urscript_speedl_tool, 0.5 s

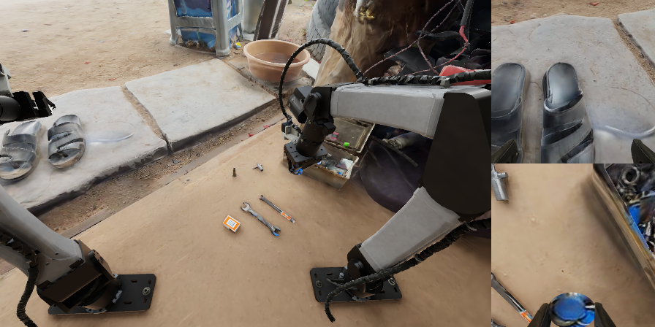R 176 461 390, -3 100 8, 93 0 36, 36. L -578 368 492, -23 59 77, 94 -7 34, 93. Camera 541, 4 75 66, 100 -5 0

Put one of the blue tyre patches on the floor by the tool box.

speedl(in_tool([-0.014, -0.043, 0.097, 0.01, 0.00, -0.13]), a=5) # right
rq_move(162) # right
speedl(in_tool([0.000, 0.000, 0.000, 0.00, 0.00, 0.00]), a=5) # left
rq_move(0) # left
